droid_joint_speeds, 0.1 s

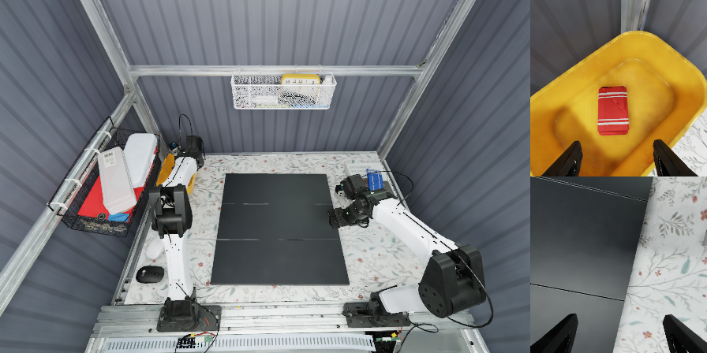R joints 14 82 61 -54 2 5, 288 -230 120, 25 4 -97, 17 -98 0, 77. L joints 2 133 113 -37 -32 -36, 565 416 107, 44 55 -71, 76 -65 -3, 65. Camera -113 67 887, 63 -2 -78, -2 -100 1

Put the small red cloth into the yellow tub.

[0.00, 0.00, 0.00, 0.00, 0.00, 0.00, 0.13, -0.02, 0.00, 0.03, -0.06, 0.01, -0.06, 0.26]
